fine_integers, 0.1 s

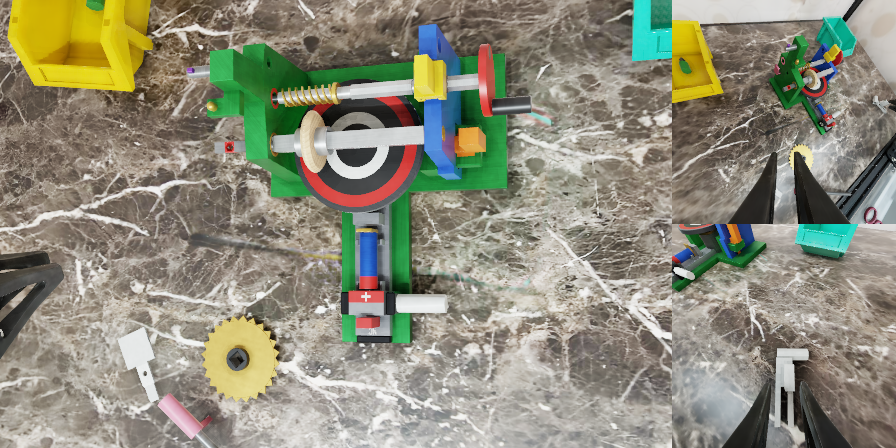R 183 -356 49, 67 41 -62, 49 -87 -5, 31. L 295 216 202, 50 -51 -71, -47 -84 27, 18. Camera 299 -189 692, 7 32 -95, 3 -95 -32
18300,-35570,4914,-25376,-6332,-12068,3054,29458,21634,20159,25101,-5056,8793,1796

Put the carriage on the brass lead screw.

19355,-35641,4383,-25427,-6063,-12153,3092,29451,21621,20161,25116,-5051,8789,1773
